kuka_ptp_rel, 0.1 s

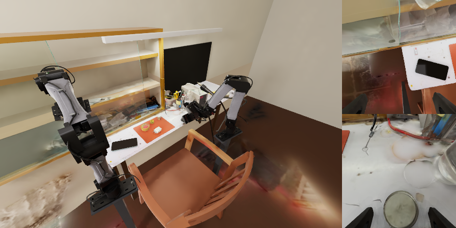R joints 44 88 25 17 27 25, 288 -223 24, 76 10 -65, 13 -99 0, 77. L joints 12 76 99 -84 6 10, 273 444 307, 48 0 -88, 0 -100 0, 90. Camera -402 326 689, 70 -42 -58, -51 -86 0

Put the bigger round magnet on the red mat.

R: PTP_REL {A1 0.00, A2 -0.06, A3 -0.03, A4 0.02, A5 -0.01, A6 0.03}
R: GRIP(76.5)
L: GRIP(90.4)
